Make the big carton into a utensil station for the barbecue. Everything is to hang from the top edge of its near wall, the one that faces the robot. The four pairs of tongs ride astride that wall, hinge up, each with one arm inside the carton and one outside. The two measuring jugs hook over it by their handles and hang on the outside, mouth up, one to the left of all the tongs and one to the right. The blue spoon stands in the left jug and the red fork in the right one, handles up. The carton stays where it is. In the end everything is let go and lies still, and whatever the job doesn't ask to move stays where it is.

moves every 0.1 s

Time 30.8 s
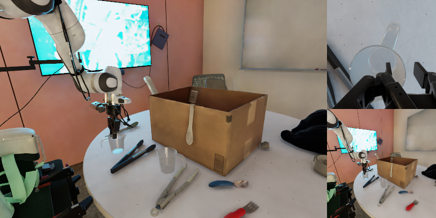C517 R429600457492598482446511583036e399457385

R500500501500500500460
R500500501500500500470
R500500501500500500479
R500500500500500500489
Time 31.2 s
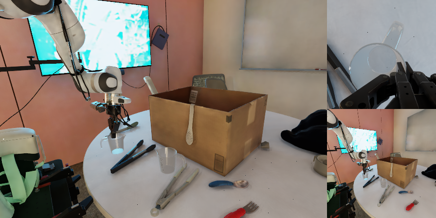C517 R429600457492598482446511583007e399457385

R500501500500500501493
R500501500500500501494
R500501500500500501494
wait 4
R500488501500502501494
R500475501500505501494
R501467501501513501494
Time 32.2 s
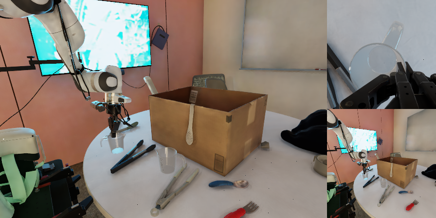C517 R429599457491598483448510585007e399456384

R503462500502520501494
R506462499502524501494
R508464497502526502494
R510466495502527502494
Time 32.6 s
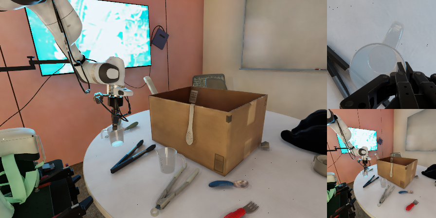C517 R431590458488598487465508593007e398453380

R511467494502528502494
R513468494502528502494
R513467494502528503494
R515467494503528503494
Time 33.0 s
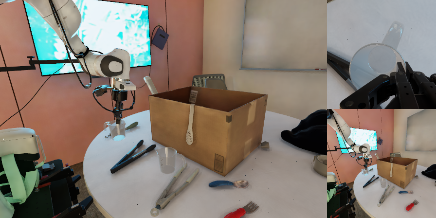C517 R438580458484599495495504600007e397449375

R516467494503528503494
R517467494502528503494
R517467494502528503494
R518468494502528503494
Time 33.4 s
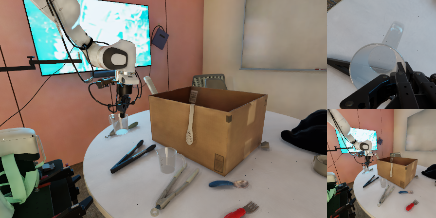C517 R444573457482598502519502598007e397447371

R519467495503528503494
R520468496503528503494
R520467496503528503494
R520468496503528503494
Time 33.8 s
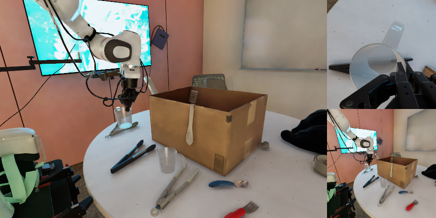C517 R453563455483598511549498587007e396444365

R520468497503527503494
R520468497503527503494
R520468498503528504494
R521468499503528504494
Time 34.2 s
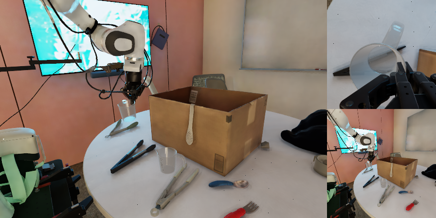C517 R460555454486597519571497570007e395443361

R522469500503528503494
R522469500503528503494
R521470501504528503494
R521471501504528503494
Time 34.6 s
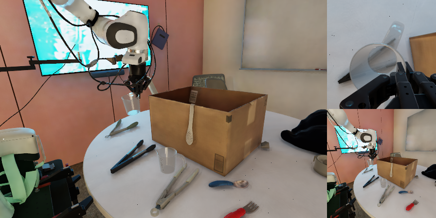C517 R467547453490596524588497548007e394441358

R521473502505528502494
R521474502505528502494
R521476502505528502494
R519478502505528502494
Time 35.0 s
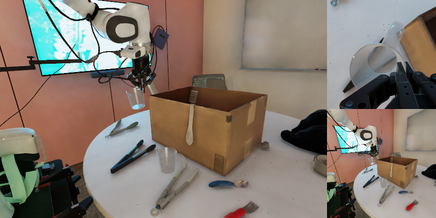C517 R474540452497595530597497522007e393440355

R518480502505528502494
R517482502505528502494
R515485501505528502494
R513488501505527501494
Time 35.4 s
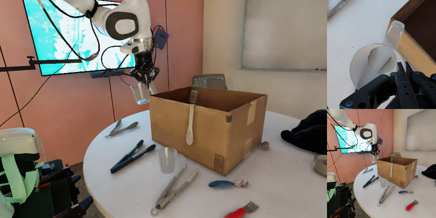C517 R479536452504594534600498495007e392440354

R511492499504526501494
R507494498503520501494
R505497498503520500494
R505498498503522500494
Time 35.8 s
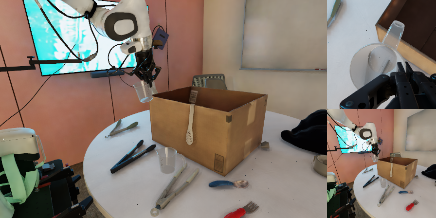C517 R482535453509593536597500475007e392440353

R503501498503522500494
R500502499503520500494
R498501501502514499494
R496499501502508499494
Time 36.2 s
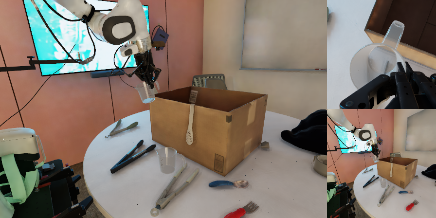C517 R484536452515592535590502456007e391439353

R496497501501504499494
R497496501
R497495501
R497496501
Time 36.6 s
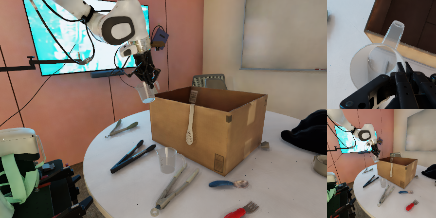C517 R483536452516592536589502454007e391439352

R497497501
R498498500
hold
hold
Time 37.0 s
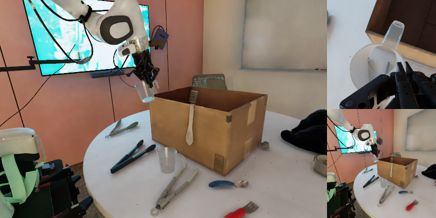C517 R483535452517592536588502453007e390439352

hold
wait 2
R502514502499499498494
R503525503499498497494
R503526504499498497494
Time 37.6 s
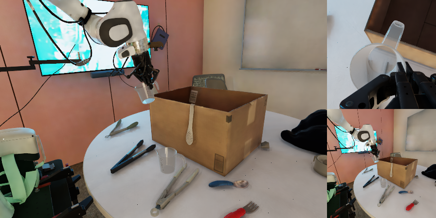C517 R482538452519592536588500453007e390439352

R504530505499498498494
R505529505499498499494
R506527505
R506523505
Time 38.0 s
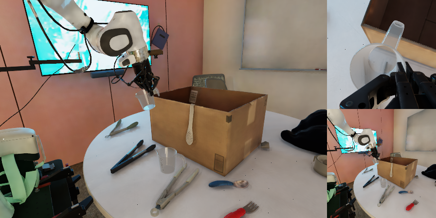C517 R483545452520592535589498453007e392440355

R505517506
R504514506
R503512506
R503512506
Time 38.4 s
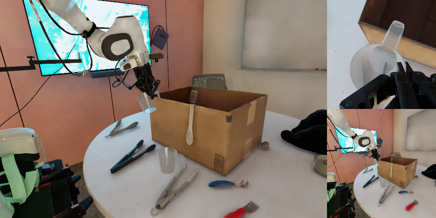C517 R483549452520592534589498454007e393441357

R503513505
R504514505
R504512505
R503510505
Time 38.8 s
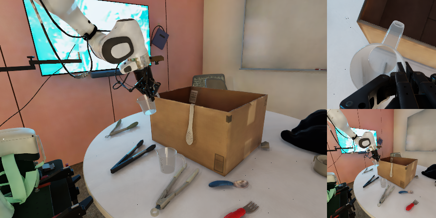C517 R484551453520592534589498454007e394441358

R503508505
R503506505501498500522
R503505504501498500522
R503504504501498501520
